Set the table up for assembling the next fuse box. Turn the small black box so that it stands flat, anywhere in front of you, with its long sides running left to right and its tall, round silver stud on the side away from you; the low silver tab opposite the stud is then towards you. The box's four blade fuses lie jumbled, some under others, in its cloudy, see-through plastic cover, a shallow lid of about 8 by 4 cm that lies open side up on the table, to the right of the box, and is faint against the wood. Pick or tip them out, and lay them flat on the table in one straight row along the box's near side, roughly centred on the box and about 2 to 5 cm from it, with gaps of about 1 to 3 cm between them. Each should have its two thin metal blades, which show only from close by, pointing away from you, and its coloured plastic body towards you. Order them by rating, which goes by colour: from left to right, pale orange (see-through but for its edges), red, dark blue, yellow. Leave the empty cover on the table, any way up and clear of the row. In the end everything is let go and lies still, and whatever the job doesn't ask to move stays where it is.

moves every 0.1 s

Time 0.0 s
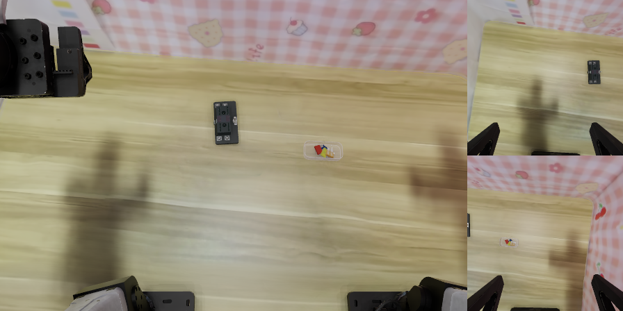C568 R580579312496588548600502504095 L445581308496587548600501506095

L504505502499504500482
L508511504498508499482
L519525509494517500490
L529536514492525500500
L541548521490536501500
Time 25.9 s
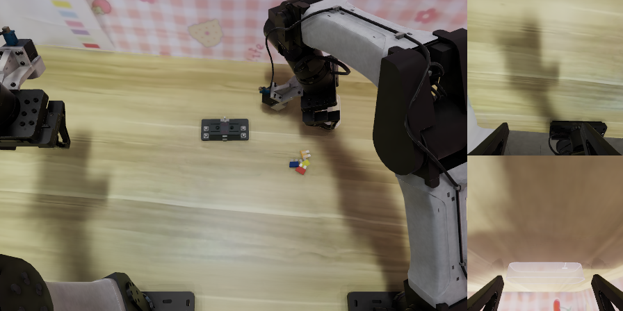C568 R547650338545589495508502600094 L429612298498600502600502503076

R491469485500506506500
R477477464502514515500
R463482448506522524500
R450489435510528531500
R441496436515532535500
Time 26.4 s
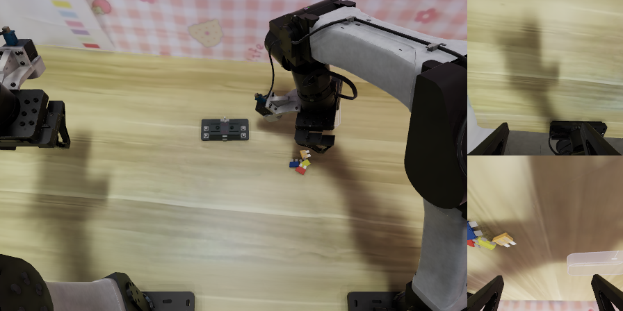C568 R540646320528595488527504596094 L429612298498600502600502503076

R444501453516530532500
R450502469516527528500
R463500492513519520500
R476498502509513514500
R484495508506507510500
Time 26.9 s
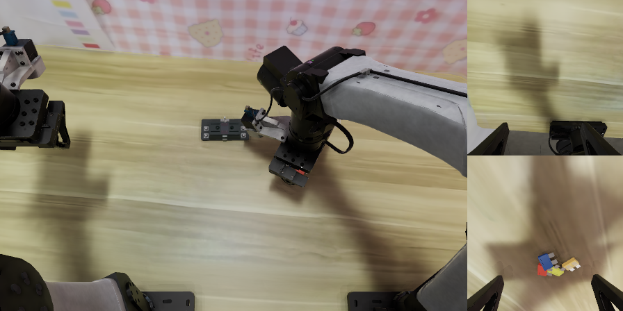C568 R528648308504600496548501588094 L429612298498600502600502503076

R490494505505504507500
R493494503504503505500
R495494502503502504500
R496494501503501504500
R497495501502500503500
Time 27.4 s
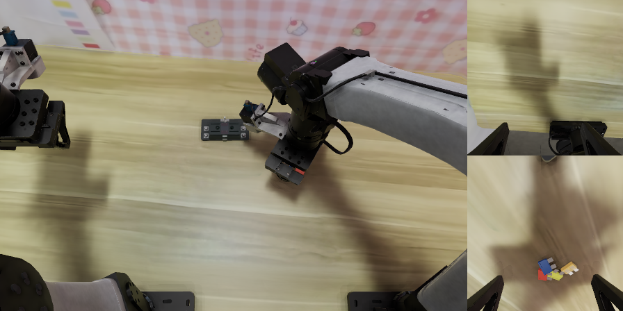C568 R526647309500600499551501586094 L429612298498600502600502503076

R499497500
hold
hold
hold
R501501500500498499460
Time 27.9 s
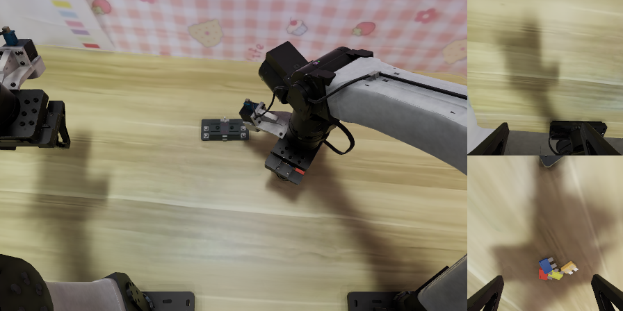C568 R526646309499600500551501586085 L429612298498600502600502503076

R501501500500496499460
R501501500500496499460
R501501500500496499478
R501501500500497499488
hold
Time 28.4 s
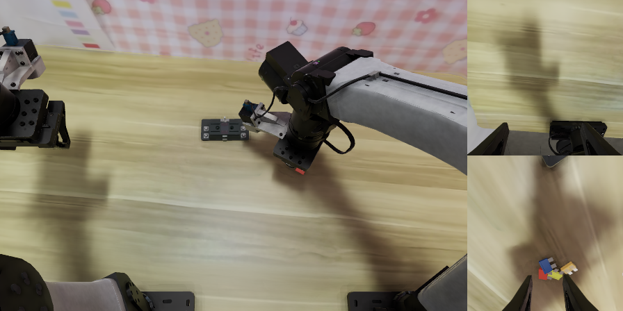C568 R526646309499600500549501587034 L429612298498600502600502503076

R501504500
R501507500
R501511500
R501513501
R501513501
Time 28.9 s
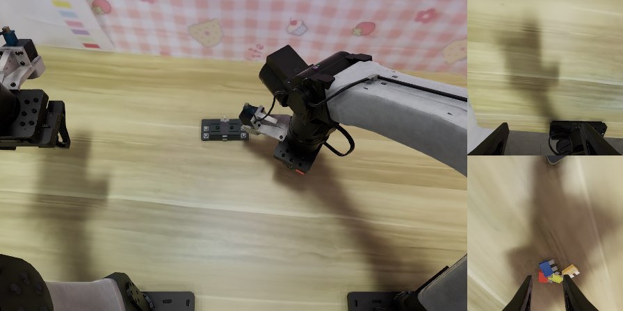C568 R526648308498600500548501588034 L429612298498600502600502503076

R501511501
R501513501
R501514501
R501516500
R502516500
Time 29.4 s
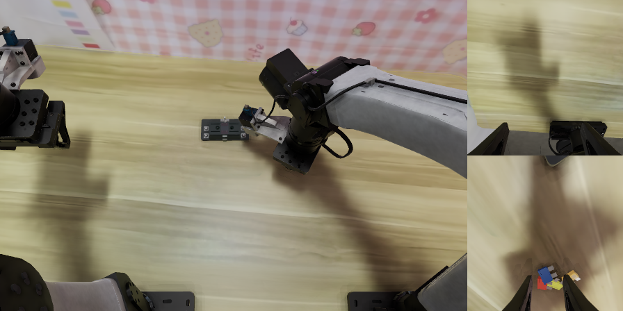C568 R526650309497600502548500588034 L429612298498600502600502503076

R502514499
R502511500
R502510499
R502509499
R502509499498499498500
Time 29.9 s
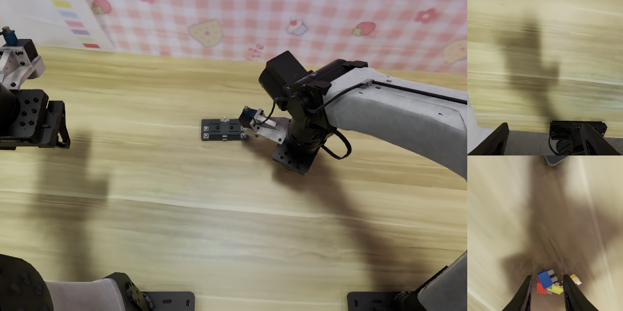C568 R526651309497600502548500588034 L429612298498600502600502503076

R502509499498499498500
R502508499
R502504500
hold
hold
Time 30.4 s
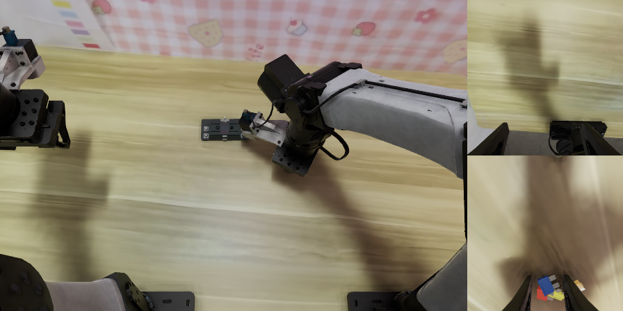C568 R526653308499600500547501588034 L429612298498600502600502503076

hold
R501502500500501500495
R501505500500501500495
R500504500500500500493
R500503500499500500493
R500503500499500500493
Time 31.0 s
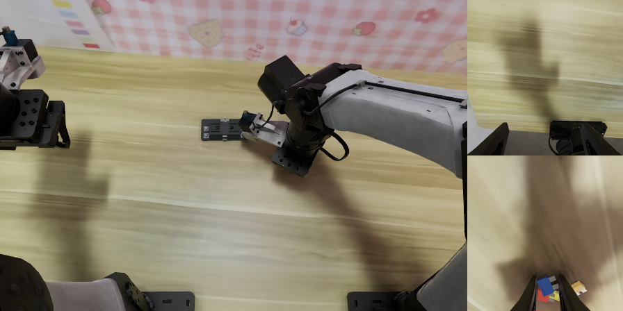C568 R526653308498600500547501588024 L429612298498600502600502503076

R500503500500501500493
R500495500500501500493
R500487501500501500493
R500479501500501500495
R500472501500501500506
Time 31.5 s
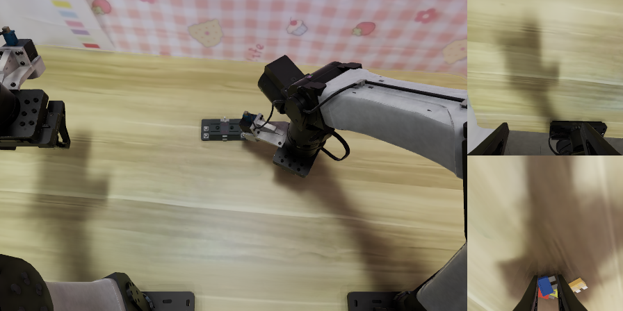C568 R526653308500600498547502588022 L429612298498600502600502503076

R498473503
R498478502
R499482501
R499483502
R498483504503501502500
